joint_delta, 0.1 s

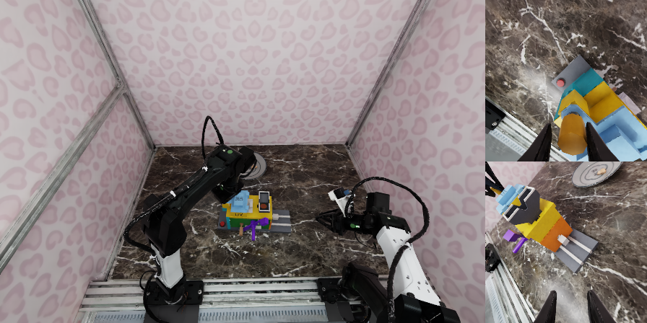R joints -18 51 36 -53 -55 -32, 204 -224 162, 44 72 -54, 57 -69 -45, 27. L joints -39 103 102 -90 -10 -82, 272 125 192, 8 16 -98, 69 -72 -6, 36. Camera -140 64 874, 66 -1 -75, -2 -100 0

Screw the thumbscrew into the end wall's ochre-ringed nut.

R500500500500500500501 L506481487526500506501
